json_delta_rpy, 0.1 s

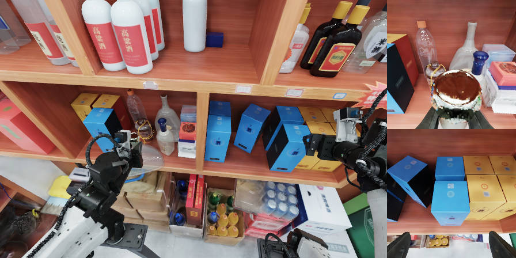R 273 -358 316, 84 -1 -54, -1 -100 1, 94. L 265 276 222, 99 -1 -16, -1 -100 0, 34. Camera -107 12 734, 68 7 -73, 11 -99 0

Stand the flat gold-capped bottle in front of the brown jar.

{"left": {"position": {"x": 3.4, "y": 11.8, "z": -1.9}, "rotation": {"roll": 0.1, "pitch": 0.2, "yaw": 2.1}, "grip": 0.00}}
